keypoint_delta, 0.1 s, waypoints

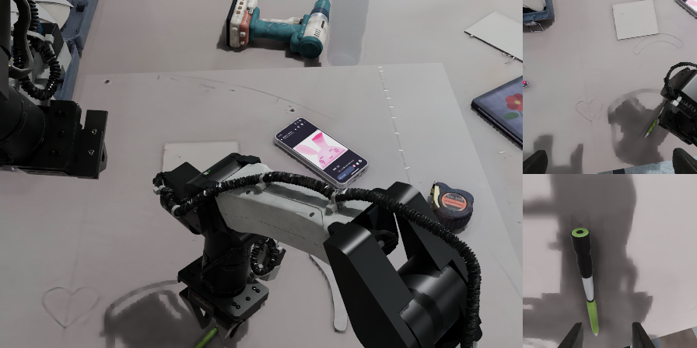R -59 758 389, -13 96 -24, 77 -5 -63, 37. L -217 482 446, 7 89 46, 99 -2 -10, 94. Camera 792, 0 75 66, 100 0 0

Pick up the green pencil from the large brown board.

R502512500506501508499503513 L500500500
